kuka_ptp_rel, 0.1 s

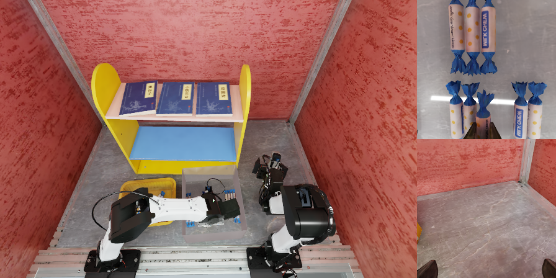R joints -1 91 15 62 11 6, 372 -344 115, 95 -21 -23, -23 -97 -5, 93. L joints -74 120 84 -50 -17 -77, 157 -65 28, 29 3 -96, 7 -100 -1, 11. Camera -118 -62 887, 63 0 -77, -1 -100 -1

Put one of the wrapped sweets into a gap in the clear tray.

L: PTP_REL {A1 0.01, A2 -0.02, A3 0.02, A4 -0.06, A5 0.00, A6 0.01}
L: GRIP(6.9)
